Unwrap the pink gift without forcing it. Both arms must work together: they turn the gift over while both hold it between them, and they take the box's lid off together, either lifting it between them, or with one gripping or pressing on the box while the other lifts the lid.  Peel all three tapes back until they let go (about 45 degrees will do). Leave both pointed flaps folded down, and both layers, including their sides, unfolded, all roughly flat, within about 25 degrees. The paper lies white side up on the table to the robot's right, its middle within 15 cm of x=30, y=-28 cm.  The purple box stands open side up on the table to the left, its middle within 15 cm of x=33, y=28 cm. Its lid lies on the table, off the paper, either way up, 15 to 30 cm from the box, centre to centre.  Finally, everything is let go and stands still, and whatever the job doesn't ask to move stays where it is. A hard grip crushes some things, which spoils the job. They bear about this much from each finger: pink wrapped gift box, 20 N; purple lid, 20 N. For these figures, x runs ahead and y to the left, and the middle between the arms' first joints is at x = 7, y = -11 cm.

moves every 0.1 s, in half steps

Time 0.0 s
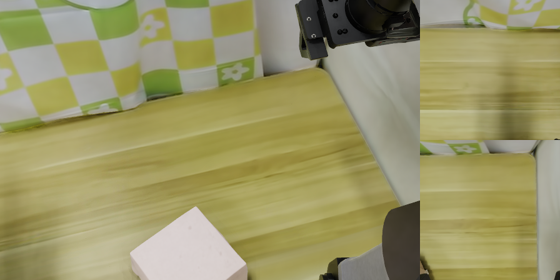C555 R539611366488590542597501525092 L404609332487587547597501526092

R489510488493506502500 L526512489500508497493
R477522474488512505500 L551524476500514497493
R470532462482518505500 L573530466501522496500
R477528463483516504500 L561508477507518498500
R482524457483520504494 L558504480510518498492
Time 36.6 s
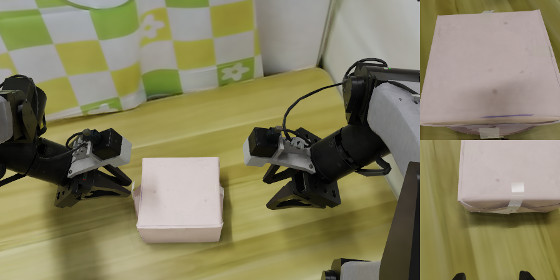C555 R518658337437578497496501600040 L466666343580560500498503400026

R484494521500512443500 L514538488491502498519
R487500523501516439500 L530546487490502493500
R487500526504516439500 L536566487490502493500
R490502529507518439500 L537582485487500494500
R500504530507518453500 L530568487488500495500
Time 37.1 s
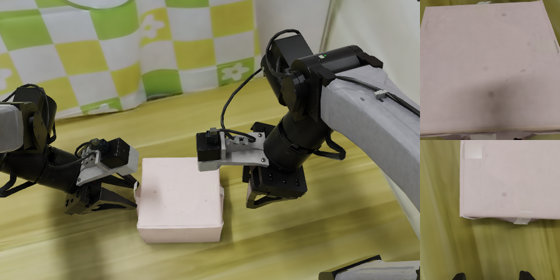C555 R511657337465593494495505600040 L468672342581559499497502400035

R502506531509518454500 L519564493493498496500
R499504528510516453500 L511566494494500497500
R496500526509512460500 L509568490493502499500
R495500520509510460500 L502574486490502505500
R504500517506512460500 L495578482491502513500
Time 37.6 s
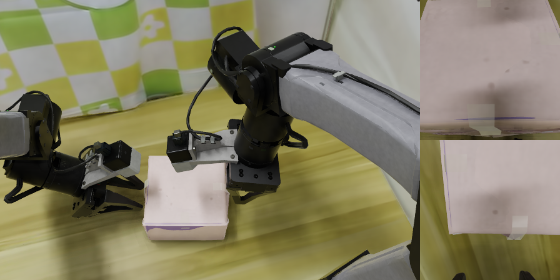C555 R508658339485599496499504600040 L470675343583556500498502400036

R499500516506508460500 L493578481489502515500
R504500514508508467500 L496558480492502512500
R506500511508506467500 L500548482492502509500
R506500511508506467500 L502542480492502506500
R499500513507504466500 L503540479490502505500
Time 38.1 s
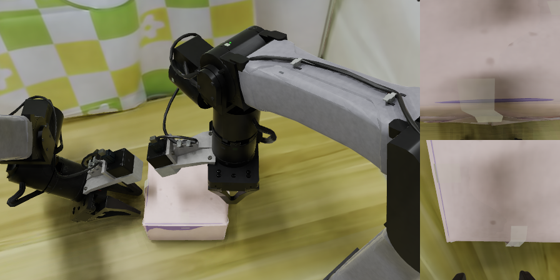C555 R505659339500600496501504600040 L468679343580560500498502400036

R499500513508504464500 L506538478490502502500
R505498512507504471500 L506538478490502502500
R512496511509502478500 L506532481490502502500
R518496510509502484500 L504524487495500503500
R516494509508500485500 L501522487493500505500
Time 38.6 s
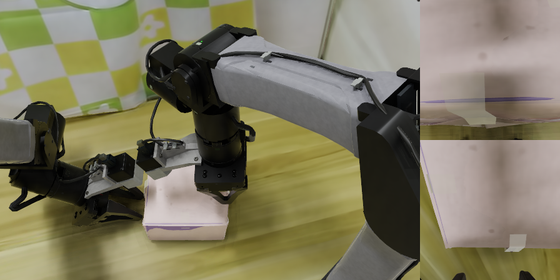C555 R504659339509600495503505600040 L469681343581558499498502400036

R513496509508500488500 L499522486492500506500
R510496509508500488500 L498520487491500508500
R508496509507500490500 L498522487491500508500
R505498507504500493500 L496522486491500508500
R504500504 L496522486492500509500
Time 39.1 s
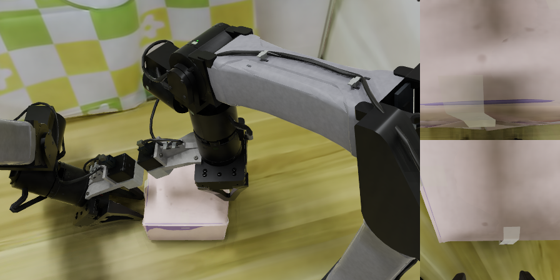C555 R505659341513599498503501600040 L469681343582558499498502400036

L496522486492500509500
L496522486492500509500
L496522486492500509500
L496522486492500509500
L495520488492500509500
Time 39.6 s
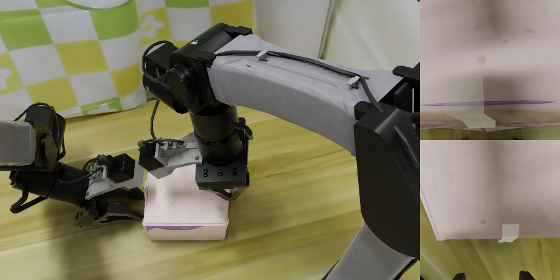C555 R505659341514599499504501600040 L470681343582557500498502400036

R497504500499498516500 L495520488492502509500
R496506502500498533500 L495522488491502510500
R493508505500498545500 L490508502492498506500
R489506506503496556500 L488496516494494500500
R472504510505492563500 L480486517493494502500
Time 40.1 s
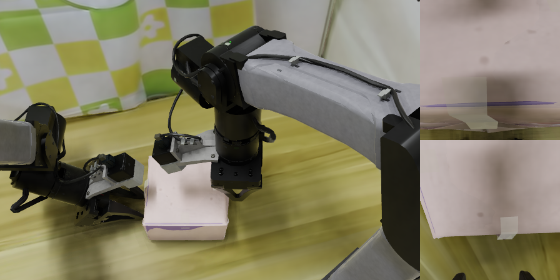C555 R508660341500600497506503600040 L470681343583556499498502400036

R464506508506490565500 L471476514495496503500
R458504511505490566500 L469460510496496504500
R454502512507490568500 L465442509
R453498514510488570500 L475424507
R450496514512488570500 L483406507
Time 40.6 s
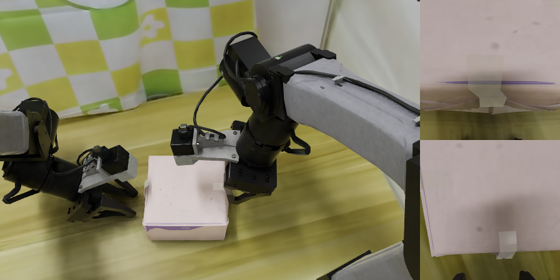C555 R506663341470595496507506600040 L466679343580559497499496400036

R447492514514488571500 L495400509507498495500
R446488516514488571500 L500398508507498495500
R444486517515490573500 L507414507507498495500
R443482519517490574500 L516426506504498496500
R451488515517490559500 L519438503504498496500
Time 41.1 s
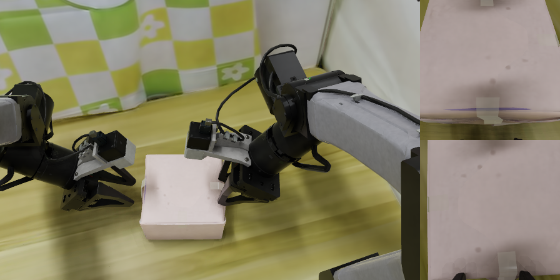C555 R501665342441581496506508599040 L467671344580560498499498400036

R460496512516488542500 L522444506503498494500
R471500509516490527500 L517448508505496494500
R479506505512492519500 L510450509505496494500
R485510505511494515500 L510450509508498494500
R489516501508494512500 L510450509509498492500
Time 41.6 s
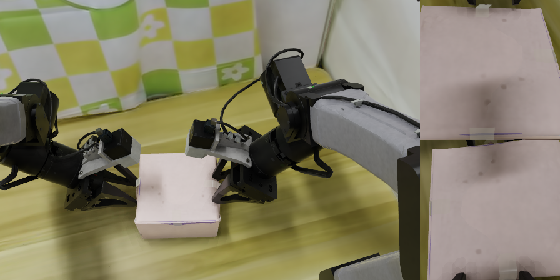C555 R500665343435576498504507600040 L468670343579561497500495400036

R493520499508494509500 L510450509509500492500
R493520499508494509500 L510450509509500492500
R491520498506494508500 L510450509511500491500
R491520498506494508500 L512452508509500490500
R493520499506494508500 L512458508507500490500
